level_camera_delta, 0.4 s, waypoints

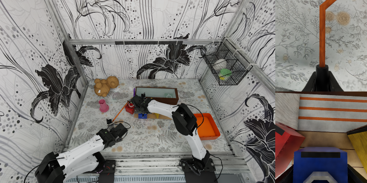R 40 856 526, 2 87 49, 100 0 -3, 82. L -156 841 306, -8 90 42, 95 -6 29, 17. Camera 908, 0 77 64, 100 0 0

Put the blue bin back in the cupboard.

R502442499501498499501 L500500500500500500483
